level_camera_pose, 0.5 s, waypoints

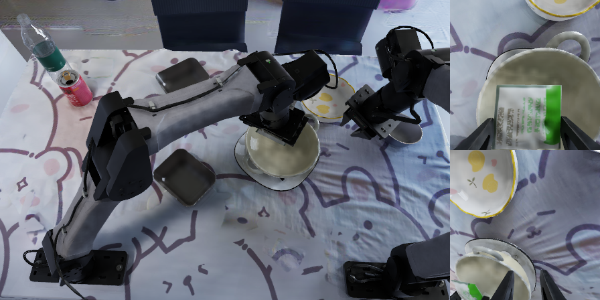R 267 613 373, -21 96 17, 66 27 -70, 30. L 102 617 376, 16 95 26, 86 -1 -52, 71. Camera 737, -2 89 46, 100 2 0
R567653343479596517566527430030 L525654344516595526586499448071

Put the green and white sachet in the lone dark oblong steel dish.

R549651319470590530557542430030 L495648369499595532600500501065
